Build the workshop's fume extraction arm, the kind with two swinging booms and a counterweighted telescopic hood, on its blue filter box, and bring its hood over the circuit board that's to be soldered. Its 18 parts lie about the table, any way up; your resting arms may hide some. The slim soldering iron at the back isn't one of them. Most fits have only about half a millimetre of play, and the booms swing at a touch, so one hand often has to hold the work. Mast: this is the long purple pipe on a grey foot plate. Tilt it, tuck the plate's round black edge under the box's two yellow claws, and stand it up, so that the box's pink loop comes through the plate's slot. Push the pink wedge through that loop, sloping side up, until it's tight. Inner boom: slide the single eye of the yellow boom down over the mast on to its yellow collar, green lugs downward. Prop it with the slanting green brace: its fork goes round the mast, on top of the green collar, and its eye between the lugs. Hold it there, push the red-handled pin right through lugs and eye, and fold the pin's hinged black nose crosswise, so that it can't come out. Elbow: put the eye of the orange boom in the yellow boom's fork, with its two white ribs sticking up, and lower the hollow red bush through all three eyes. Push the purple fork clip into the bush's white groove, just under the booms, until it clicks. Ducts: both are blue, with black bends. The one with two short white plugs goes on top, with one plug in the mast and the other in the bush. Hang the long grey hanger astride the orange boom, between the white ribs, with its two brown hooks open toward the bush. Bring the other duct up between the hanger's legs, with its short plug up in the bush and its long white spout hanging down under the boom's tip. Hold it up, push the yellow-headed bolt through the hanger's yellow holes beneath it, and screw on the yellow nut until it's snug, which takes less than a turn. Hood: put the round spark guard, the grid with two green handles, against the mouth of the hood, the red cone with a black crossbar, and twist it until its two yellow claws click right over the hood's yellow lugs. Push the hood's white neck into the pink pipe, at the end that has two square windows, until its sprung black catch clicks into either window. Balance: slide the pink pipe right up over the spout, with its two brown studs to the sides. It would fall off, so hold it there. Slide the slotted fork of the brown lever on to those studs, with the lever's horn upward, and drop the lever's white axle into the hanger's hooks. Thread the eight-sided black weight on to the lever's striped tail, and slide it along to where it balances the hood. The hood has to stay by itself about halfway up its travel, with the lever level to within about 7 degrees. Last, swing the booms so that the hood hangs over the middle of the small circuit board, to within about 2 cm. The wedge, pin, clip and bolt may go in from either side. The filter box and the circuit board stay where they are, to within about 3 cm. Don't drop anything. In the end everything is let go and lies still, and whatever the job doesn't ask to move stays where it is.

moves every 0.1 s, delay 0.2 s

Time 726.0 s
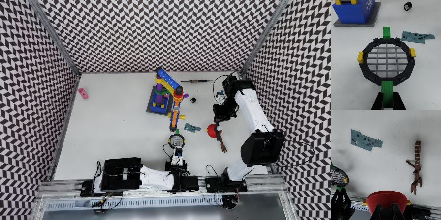C561 R563693340481598489598519496014 L517721310508544589599502490014

R482496498502515503490 L527485496504498497490
R480497497501516503490 L529485499503496496490
R478498496501518504490 L538485500502496494490
R472502493499522504490 L525486501502497496490
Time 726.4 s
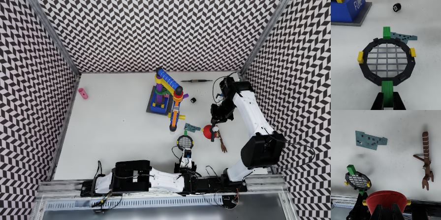C561 R559692338478597489596520483014 L528721308510544589600497491014

R469507491498523504490 L507488502502498500490
R473506493498519503490 L496489502503498502490
R478507496498516503490 L496490502503498502490
R483507498499514502490 L497489502503499502490
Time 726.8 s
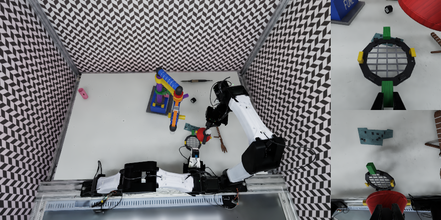C561 R552694334475596489592520466014 L537720308510544589599491493014

R484509495499511502490 L499489502503499501490
R486507495500509502490 L499490502503499501490
R487504497501507502490 L499491502
R489503498501506502490 L499493502
